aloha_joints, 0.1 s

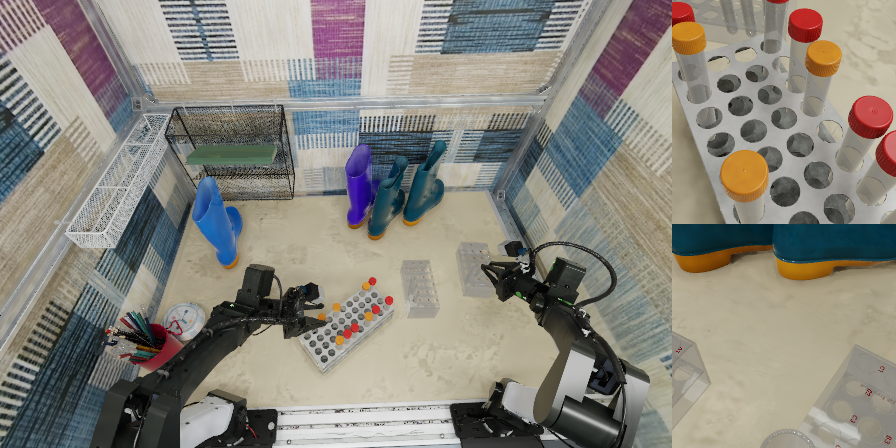R joints -32 72 33 -1 -52 -35, 329 -349 148, 81 42 -41, 47 -88 2, 14. L joints -19 67 34 -18 50 43, 215 98 138, 13 -86 -50, -99 -17 3, 41. Camera -107 58 887, 63 -1 -78, -3 -100 -1
[-0.326, 1.166, 0.594, -0.318, 0.877, 0.747, 0.45, -0.556, 1.251, 0.577, -0.019, -0.907, -0.605, 0.15]

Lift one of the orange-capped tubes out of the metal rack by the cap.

[-0.342, 1.166, 0.563, -0.268, 0.837, 0.731, 0.45, -0.541, 1.280, 0.542, 0.019, -0.877, -0.584, 0.11]
